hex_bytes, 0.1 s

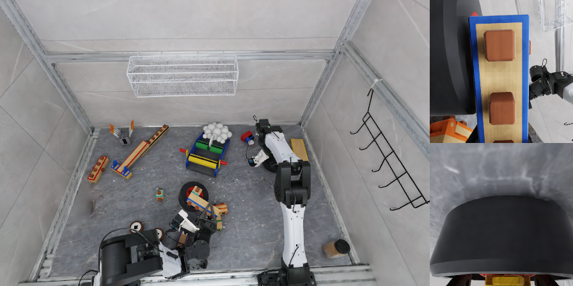R 310 867 582, 48 87 13, -27 0 96, 57. L -7 804 310, 18 5 98, 31 -95 -1, 31. Camera 912, 2 79 61, 100 -2 0

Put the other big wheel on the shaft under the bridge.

80080080080080080067D800800800800800800FFF
